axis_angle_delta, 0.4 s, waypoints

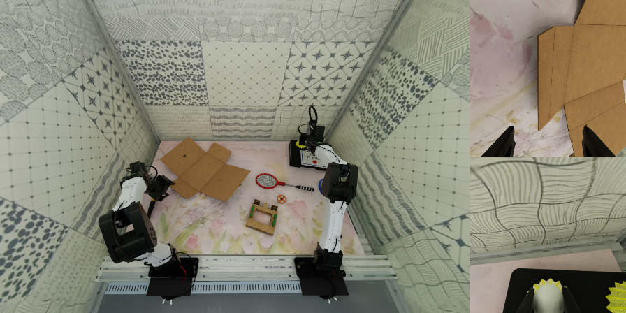R 657 -380 132, 84 -9 -53, -11 -99 -1, 24. L 319 373 102, 41 -31 -86, 71 -49 51, 58. Camera -94 53 859, 63 0 -77, 0 -100 0

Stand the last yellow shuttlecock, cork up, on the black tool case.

right position: -0.2 0.1 0.4; gripper: 5.4
left position: 1.0 -0.3 -1.7; rotation: 0.06 -0.70 -0.71 0.2; gripper: 5.8
